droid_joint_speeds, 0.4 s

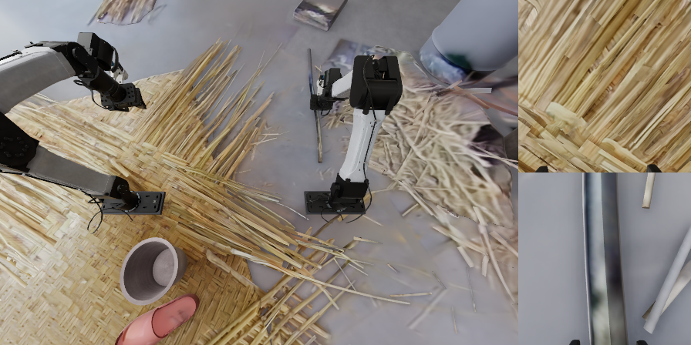R joints -2 134 76 -2 -2 -1, 508 -379 25, 51 2 -86, -1 -100 -3, 33. L joints -2 90 70 -57 -3 -14, 327 363 222, 24 6 -97, 20 -98 -1, 59. Camera -128 -91 746, 36 0 -93, 0 -100 0

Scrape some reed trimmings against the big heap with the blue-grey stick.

[-0.18, 0.03, -0.01, 0.05, -0.04, -0.08, 1.00, 0.00, 0.00, 0.00, 0.00, 0.00, 0.00, 0.37]
